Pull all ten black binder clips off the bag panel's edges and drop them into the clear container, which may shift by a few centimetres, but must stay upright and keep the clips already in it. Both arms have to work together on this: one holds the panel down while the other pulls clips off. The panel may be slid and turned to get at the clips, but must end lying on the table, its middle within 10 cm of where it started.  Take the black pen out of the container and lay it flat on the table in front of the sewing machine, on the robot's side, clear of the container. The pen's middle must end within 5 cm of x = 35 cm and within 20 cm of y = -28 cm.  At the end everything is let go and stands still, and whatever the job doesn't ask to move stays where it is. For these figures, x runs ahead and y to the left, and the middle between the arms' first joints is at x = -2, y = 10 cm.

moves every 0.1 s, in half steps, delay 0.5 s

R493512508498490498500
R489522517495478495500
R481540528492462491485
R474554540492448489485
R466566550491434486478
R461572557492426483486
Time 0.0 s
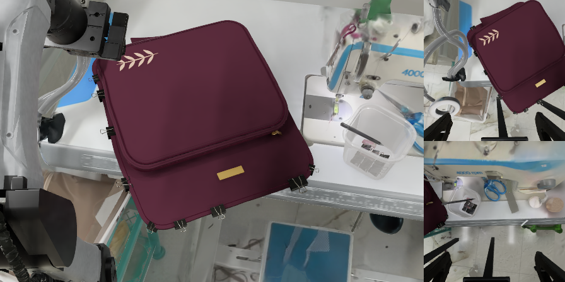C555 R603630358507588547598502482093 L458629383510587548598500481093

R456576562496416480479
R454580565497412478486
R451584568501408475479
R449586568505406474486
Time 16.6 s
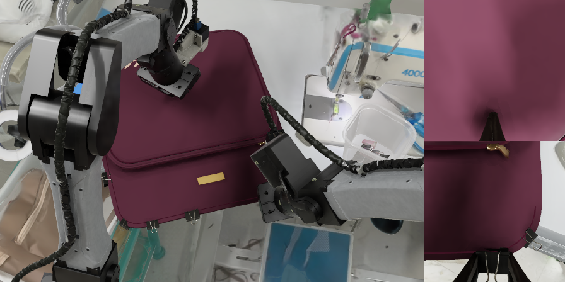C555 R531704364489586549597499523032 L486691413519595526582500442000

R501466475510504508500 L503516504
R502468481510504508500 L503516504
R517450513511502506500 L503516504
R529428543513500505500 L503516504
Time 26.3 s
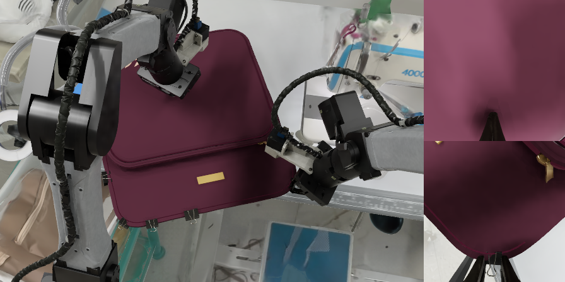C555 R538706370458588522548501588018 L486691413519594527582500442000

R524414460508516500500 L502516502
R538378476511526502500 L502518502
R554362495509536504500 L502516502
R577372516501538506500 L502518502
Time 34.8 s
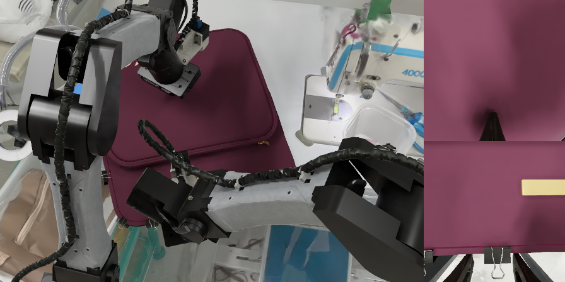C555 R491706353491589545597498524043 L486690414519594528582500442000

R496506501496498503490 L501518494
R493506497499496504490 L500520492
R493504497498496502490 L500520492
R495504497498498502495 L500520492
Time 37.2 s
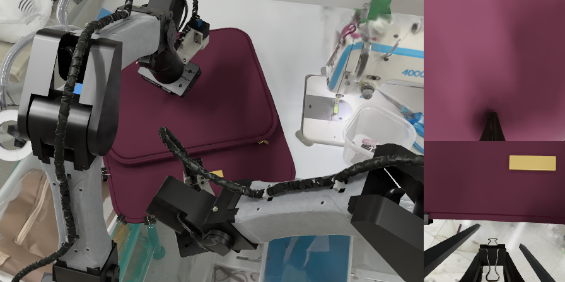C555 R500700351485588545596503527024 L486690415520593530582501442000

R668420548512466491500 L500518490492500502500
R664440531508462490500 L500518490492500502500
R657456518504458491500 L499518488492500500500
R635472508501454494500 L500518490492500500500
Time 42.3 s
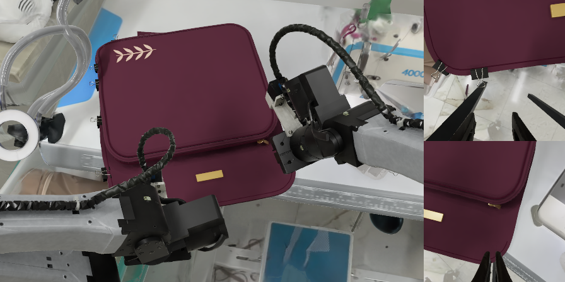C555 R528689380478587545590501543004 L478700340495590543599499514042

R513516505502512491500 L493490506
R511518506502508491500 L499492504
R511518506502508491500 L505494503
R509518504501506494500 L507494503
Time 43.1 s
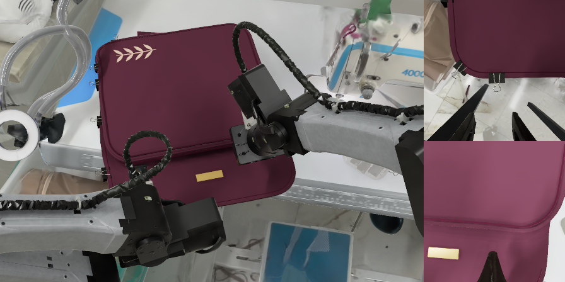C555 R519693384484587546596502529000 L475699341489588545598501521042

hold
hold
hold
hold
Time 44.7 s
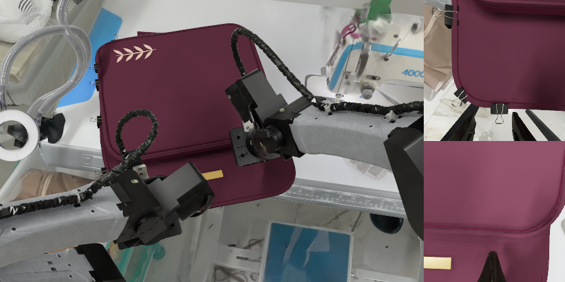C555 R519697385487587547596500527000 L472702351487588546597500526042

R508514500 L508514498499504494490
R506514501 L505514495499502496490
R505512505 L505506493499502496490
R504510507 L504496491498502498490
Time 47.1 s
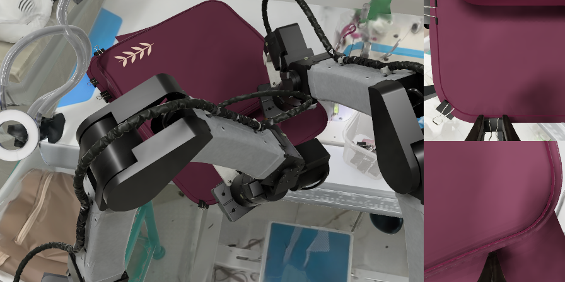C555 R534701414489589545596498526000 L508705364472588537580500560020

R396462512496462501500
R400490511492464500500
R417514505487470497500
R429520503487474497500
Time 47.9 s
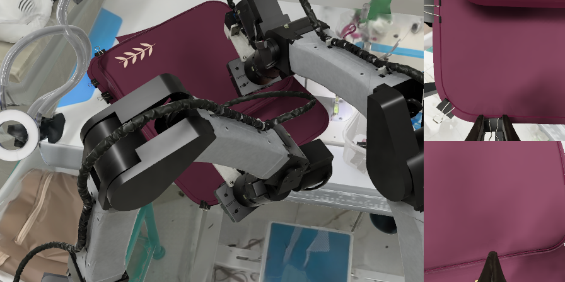C555 R512684416476586544587499550000 L509705363471588537578500563020

R499538488496494501500
R496532493498494502500
R496532491498494502500
R496530491498494502500
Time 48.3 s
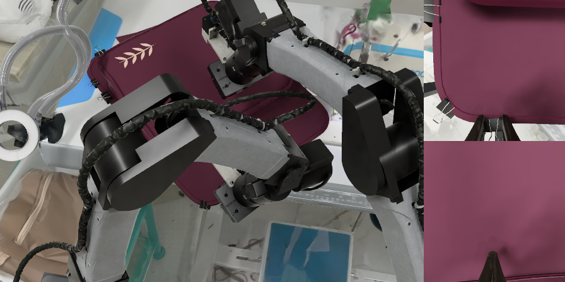C555 R507688417475588541584499555000 L509705363471588537578500563020

R496528491496494501500
R498526490496494501500
R498526490494494501500 L504500497
R498526488494494501500 L507500492
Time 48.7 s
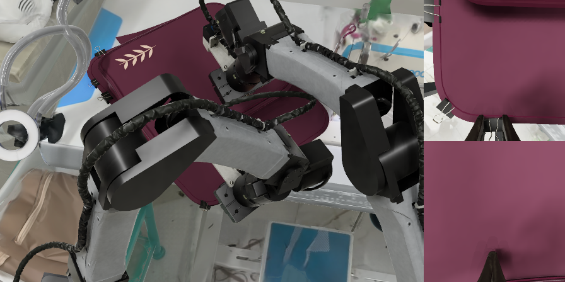C555 R508691416475588540583499555000 L509705363471588537578500563020

R498526488494494501500 L513498483
R498526488494496501500 L519496475
R499528486494496499500 L522496471
R503530483491496498500 L514496468
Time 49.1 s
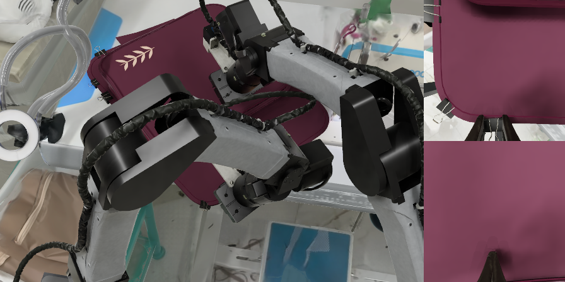C555 R508692416474588541583499555000 L509705363471588537578500563020

R502528481489496498500 L506498470499496504500
R502528481489496498500 L502498471499496506500
R502528481489496496500 L494498483499496506500
R502528481489496496500 L488500492499496506500
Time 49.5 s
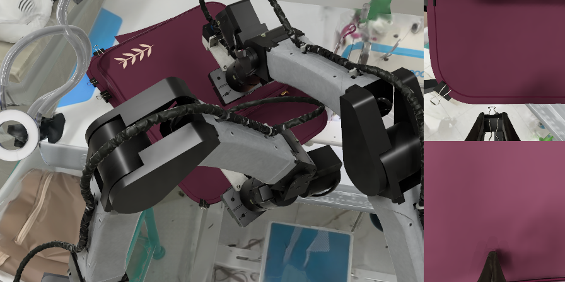C555 R507691417473586543583499555000 L514705360474589538579498561020

R504528481489496496500 L483500497499496506500
R502528481489496496500 L484500499499496506500
R504528481489496496500 L484500499499498506500
R504528481489496496500 L484500501499498506500
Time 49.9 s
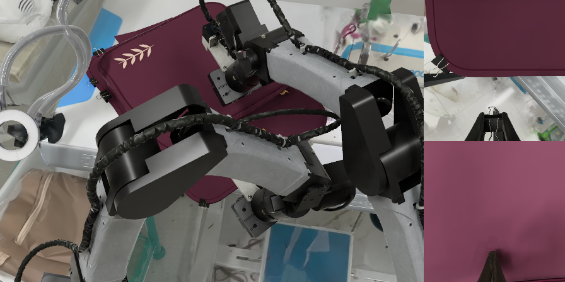C555 R507691417473586543583499555000 L518705356474589538579497561020

R504528481489496496500 L486500501499498506500
R504528481489496496500 L488500502
R502528481489496496500 L493500504
R502528481489496496500 L495500503
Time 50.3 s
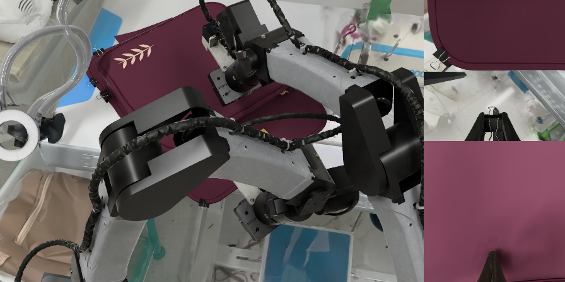C555 R507691417473586543583499555000 L518704355474589537579498562020

R504528481489496496500
R502528481489496496500
R502528481489496496500
R502508481489496496500
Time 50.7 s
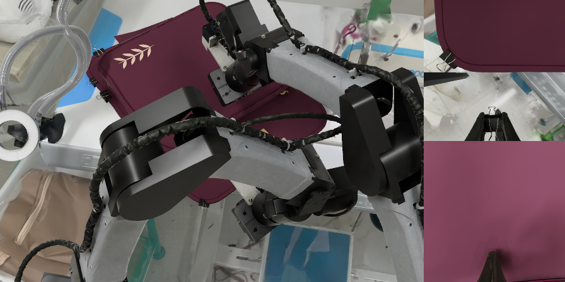C555 R507691417473586543583499555000 L516705355471589536578500562020

R504488481489496496500
R504464481489496496500
R502446481489496498500
R522422471492498500500 L496480519504512501500
R541404461 L493462534508522500500
R577398437496504501500 L493440553512540499500
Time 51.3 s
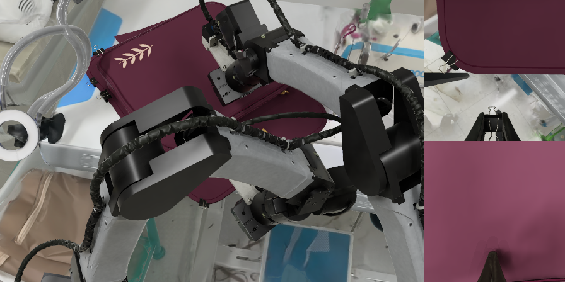C555 R507691417473586543583499555000 L516705355471589536578500562020

R599380426499508504500 L495420564516554499500
R623378417504512507500 L511412571520570498500
R630390411506512509500 L524412575522580497500
R635418396504514507506 L545416570522588499500
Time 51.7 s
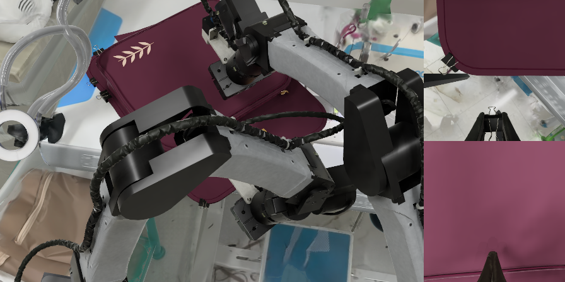C555 R508686414475589538583500556000 L515704357470588538580501561020

R634432390504514507506 L561414567522594499500
R631444383503514505509 L589416561523598501500
R630452379503514505507 L605418553520602500500
R620464370505512505509 L630422544516602501500
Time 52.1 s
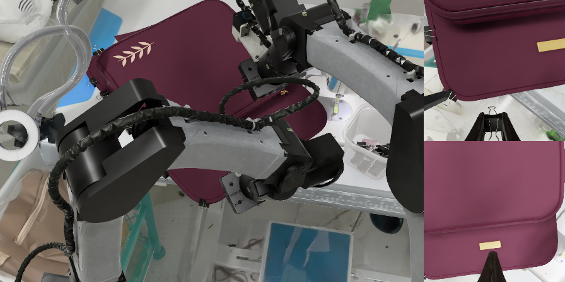C555 R527673401477590538587501550000 L513692366483585550592496539020

R611474366503512504506 L650416544516602497500
R590488363503512504509 L667418538516600497500
R574494364502510502506 L670434532513598501500
R548506367502508500509 L668452522511594506500
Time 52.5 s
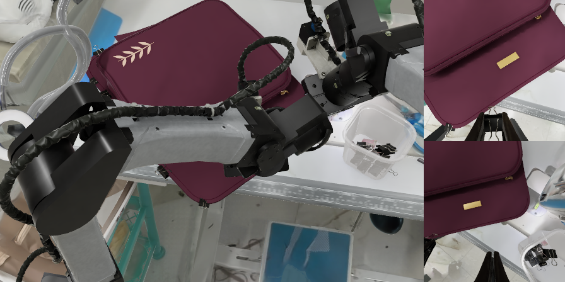C555 R550666383480589541592502540007 L519682375502581558600499498020

R530512373500508500506 L665456514511590506500
R511518389500508498509 L653468507509584506500
R504520403500508498506 L645478498508580507500
R503514438498508498500 L629496491503572505500
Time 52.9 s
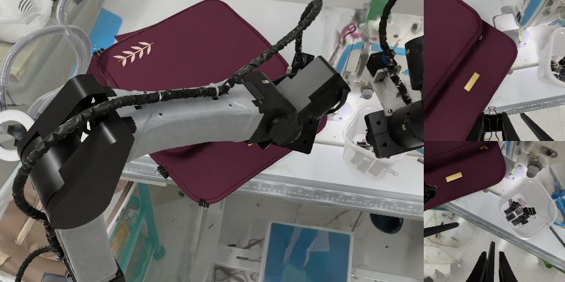C555 R568664363484588545596502530018 L539673381525580555589503455020

R503506465498508498500 L616510488501566506500
R505498485498506500500 L592530481495556505500
R504498489 L577540480491548504500
R504498491 L551552479486538501500
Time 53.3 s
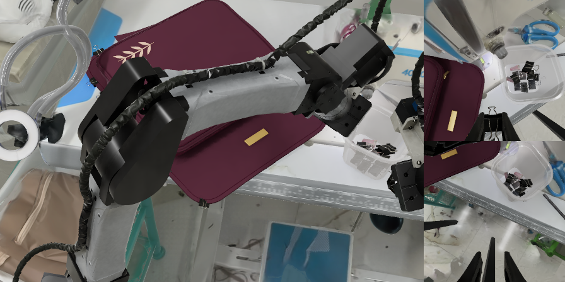C555 R571667345487587547596501526029 L560669387538580545567509427020

R502498491 L537554482481530498500
R503498493 L529532484486522493500
R503496495 L529506492494516489500
R502496498 L530484498499512486500
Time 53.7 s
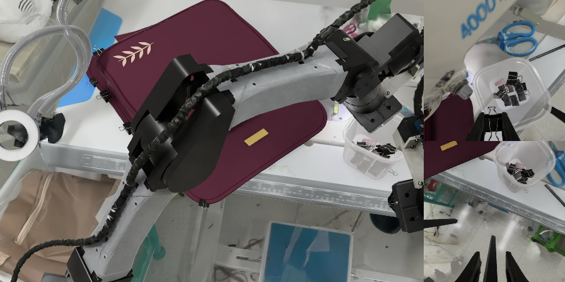C555 R571667342487587548597500525029 L573675387541585533547512413020

L532478497501510484500
L533476499501510484500
L531478500503508485500
L529478502503508485500
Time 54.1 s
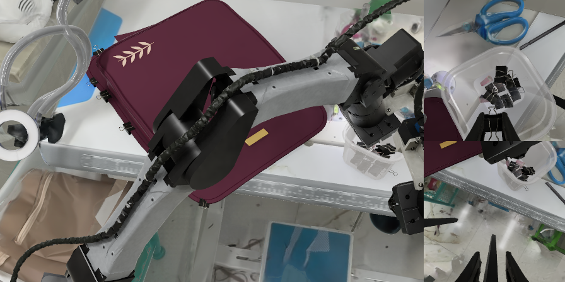C555 R571667341488587547597500525029 L573685385539590522539506408020

L524480505504504489500
L517484503504504491500
L511490504503502495500
hold
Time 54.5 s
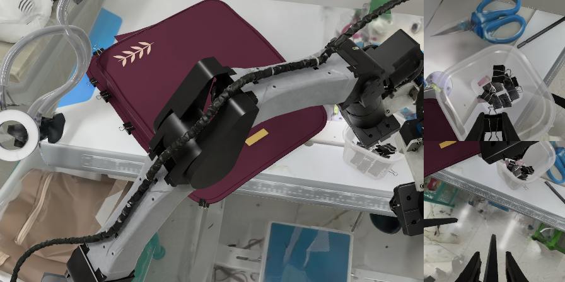C555 R571667341488587547597501524029 L574685384541589520537504407020

hold
hold
hold
hold
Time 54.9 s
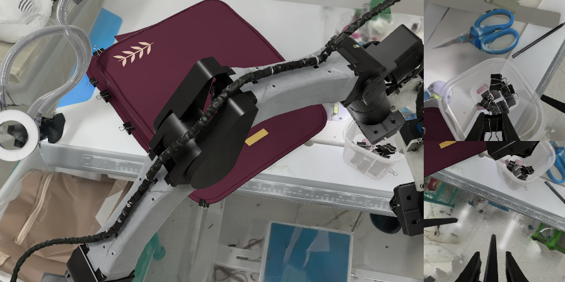C555 R571667341488587547597501524029 L578682385546586521535504406020

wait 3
L502520500
L505538503
L509550502
L507562503
L502558500497498505517
L498546498498498502517
L495526497498498502511
L493510495
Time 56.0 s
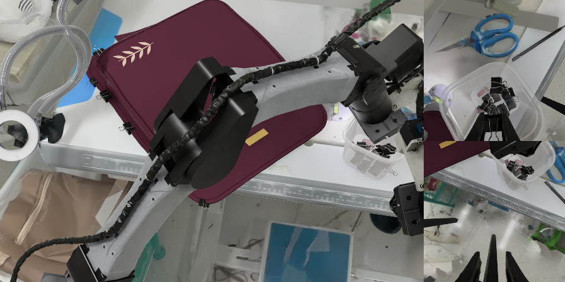C555 R571667341488587547597501524029 L579683385547585521535504406020

L491480494
L486458491
L476428485500498502500
L468400482504496501500
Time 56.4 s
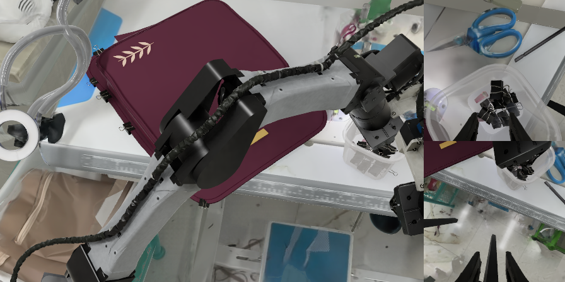C555 R571667341488587547597501524029 L579689386547586521535504406036

L442394476506492501500
L419398472508488500500
R490508519 L383430469504486501500
R480518539504502501500 L360468466501484504500
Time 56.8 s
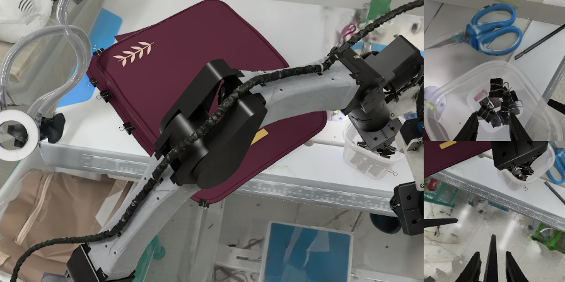C555 R571667341488587547597501524029 L579688385545587520535503406036

R463530569507502503495 L343502472498482502505
R454544591507502505495 L337512483502478498505
R446556612509504504490 L332518486503478493500
R439556625513506505491 L332520488504480491500
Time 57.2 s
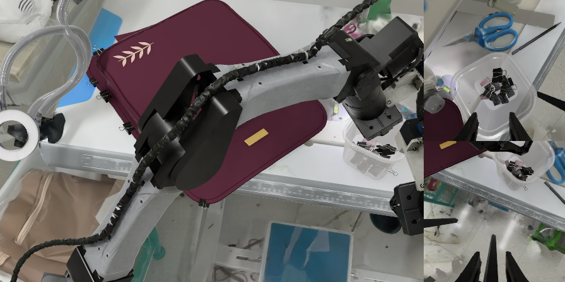C555 R571667341488587548597501524029 L569674381545586523537506407036

R427552640517506505490 L332528488504482489500
R423548649520506506493 L332536486504484489500
R418540656522506506493 L335544482502488489505
R414528663526506505495 L340550479502492489505
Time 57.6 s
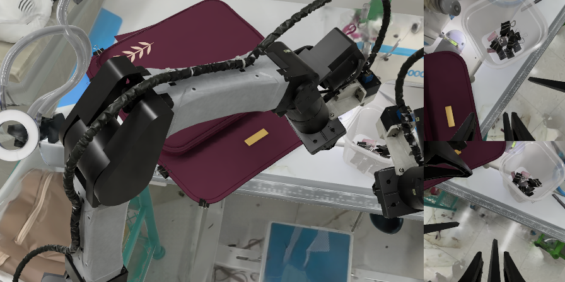C555 R565672353486587548597502525022 L541678375539589524545505411041

R411520660526504505495 L350550478500496490500
R413522651521504504500 L360554476500500492500
R424524633516504501500 L378550475500504492500
R431526617512504499500 L394550471500506492500
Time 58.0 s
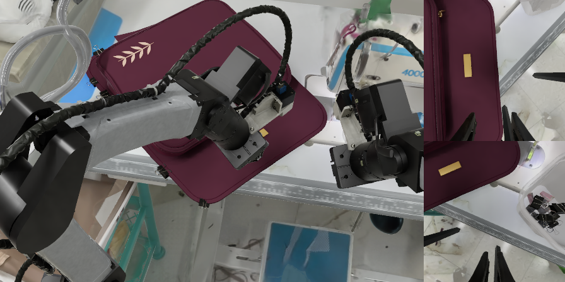C555 R553685372486587547597502525008 L510684373537588530557504418043

R443526590510502498500 L420540472500510492500
R454526571505502497500 L439534474501512494500
R473522538 L475522477503516493500
R487518517 L497518476499514494500
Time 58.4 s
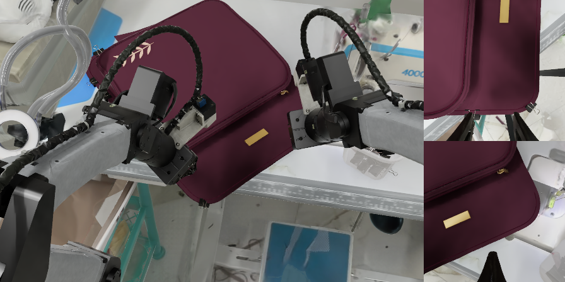C555 R539689397484582555597502525000 L483693372535588533566501425045

R496516499 L511514475497512495500
R497516496 L512512479497508495500
R497516496 L512512479495506495500
R500512498 L512512479494504493500
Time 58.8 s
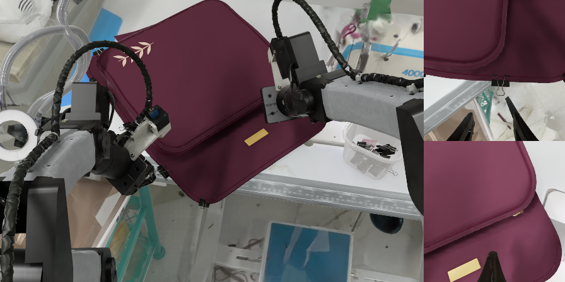C555 R531692410484579559597501525000 L469697372535587535568501427045

R500506500 L508510482495504495500
L506506489
L503502493
L501502496
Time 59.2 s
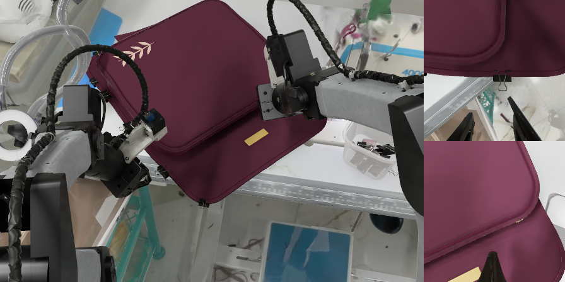C555 R531693410485580558597500524000 L469697371537586534565502424045

L501502494
L499502496
L499502496
hold
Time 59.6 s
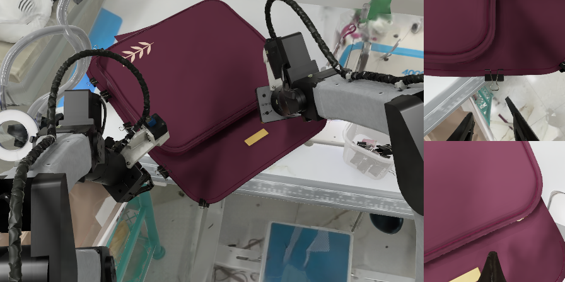C555 R531694410486580558597500524000 L470698369540586532563500423045

hold
hold
R500502500 L508506509
R498504500 L518512519
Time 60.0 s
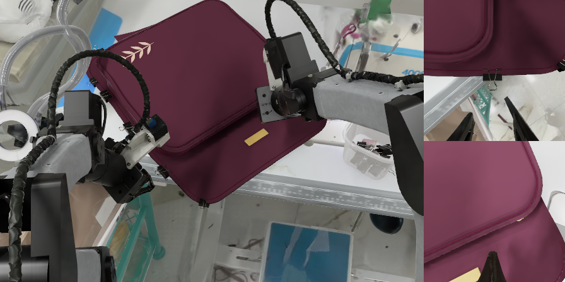C555 R531694410486580558597500524000 L470699369540586531563499422045

R498508502 L529520531
R499510504 L534522544504496501500
R497510507 L529518549507492503500
R497510507 L523512552509490502500
R498508509 L512510547511488502500
R498510509 L507510542511490502500
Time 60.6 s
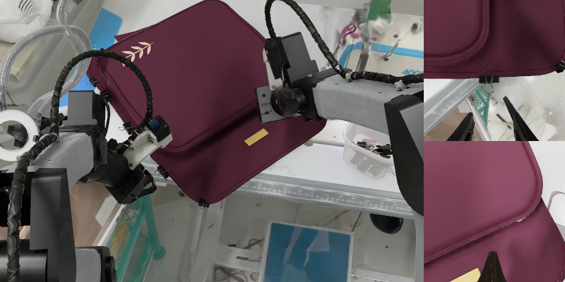C555 R531694410486580558597500524000 L473701369541587528561496421045

R498510509 L501508535511492502500
R498510509 L499508527509494502500
R498508509 L496504521507494503495
R498506509 L495500517507494503495
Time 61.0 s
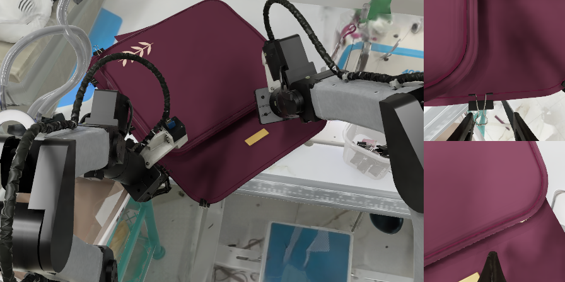C555 R530696411486581558597500524000 L478705372541587527561495421045

R500506508 L497500515507494503490
R499506506 L497500515505496503490
R498504509 L497494513505496503490
R496500511 L497488513505496503490
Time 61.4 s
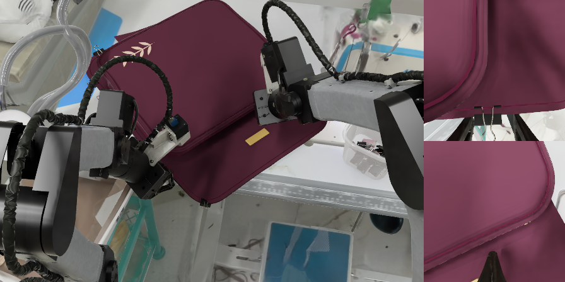C555 R530698412486581558597499524000 L479706374541586529562496422044

R495498517 L502488510504494501490
R498500519 L511488506504492501490
R503500524 L527488501504484501490
R508500527 L536488498504478499495
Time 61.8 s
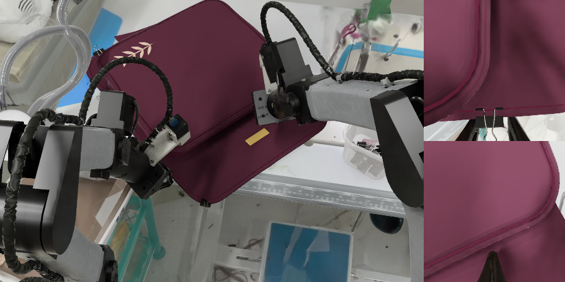C555 R530699413486580558597500524000 L479707375540586530563497423030

R511498534 L551488498504468499495
R515498542 L558488502506458499495
R513498550 L569488508508450500505
R509500553 L572488513508440500500
